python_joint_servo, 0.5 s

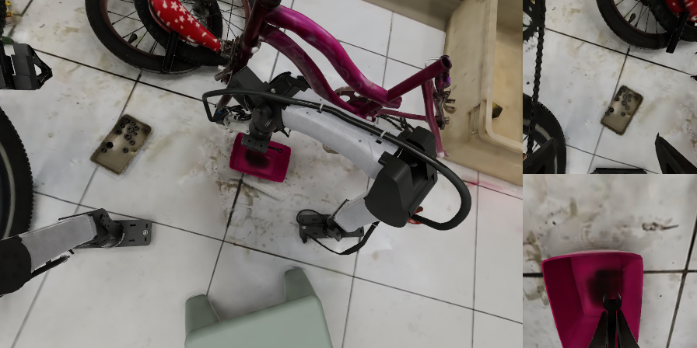R joints 44 100 75 -60 -3 -27, 236 -68 99, 3 11 -99, 95 -32 -1, 7. L joints 13 76 99 -84 6 11, 272 355 320, 48 0 -87, 1 -100 0, 92. Camera 3 0 721, 22 -14 -97, -3 -99 13
right.servo_j([0.771, 1.748, 1.317, -1.042, -0.051, -0.475])
right.gripper.move(0.007)
left.servo_j([0.224, 1.330, 1.722, -1.472, 0.110, 0.192])
left.gripper.move(0.092)

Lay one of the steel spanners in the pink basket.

right.servo_j([0.775, 1.767, 1.264, -0.979, -0.060, -0.495])
right.gripper.move(0.000)
